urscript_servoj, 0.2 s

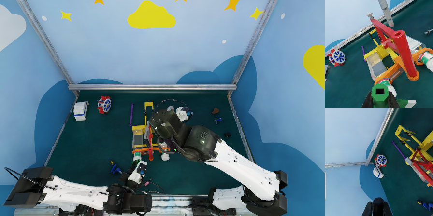R joints 63 75 94 -52 31 99, 245 -37 377, 78 39 -49, -36 -36 -86, 12. L joints -93 81 41 -29 -76 -41, 152 50 155, 96 -13 -24, -23 -86 -46, 17. Camera -99 -61 871, 63 -1 -78, -1 -100 0
servoj([1.1049, 1.3102, 1.6339, -0.9042, 0.5337, 1.7287]) # right
rq_move(221) # right
servoj([-1.6259, 1.4099, 0.7180, -0.5006, -1.3212, -0.7092]) # left
rq_move(206) # left

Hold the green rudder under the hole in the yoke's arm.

rq_move(254) # right
servoj([-1.6194, 1.5272, 0.7053, -0.2551, -1.3245, -0.8203]) # left
rq_move(249) # left
